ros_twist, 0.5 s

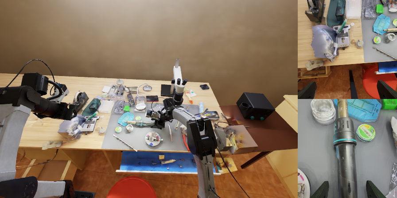R 457 -45 36, 9 66 -75, 99 -3 10, 57. L 276 358 304, 45 0 -89, 0 -100 0, 92. Camera -73 -43 798, 70 4 -71, 9 -100 3

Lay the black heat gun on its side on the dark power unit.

right_twist: {linear: {x: 0.007, y: 0.051, z: -0.028}, angular: {x: 0.00, y: 0.16, z: 0.10}}
right_gripper: {position: 0.056}
left_twist: {linear: {x: 0.000, y: 0.000, z: 0.000}, angular: {x: 0.00, y: 0.00, z: 0.00}}
left_gripper: {position: 0.092}
